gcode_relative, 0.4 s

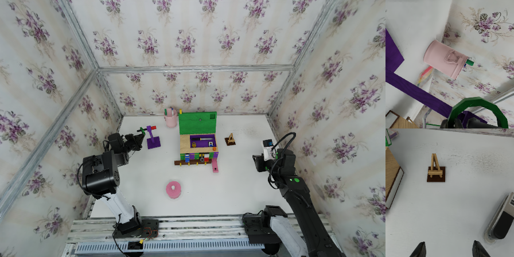R 277 -297 180, 80 11 -59, 13 -99 0, 49. L 467 334 125, 85 -45 -28, 43 29 86, 8. Camera -118 48 884, 64 -2 -77, -2 -100 0

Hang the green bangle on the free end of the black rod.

T1 G91 G1 X0.0 Y0.0 Z0.0 A0.0 B0.0 C0.0 S50.1
T2 G91 G1 X0.3 Y-0.6 Z0.5 A0.2 B0.4 C0.2 S20.3
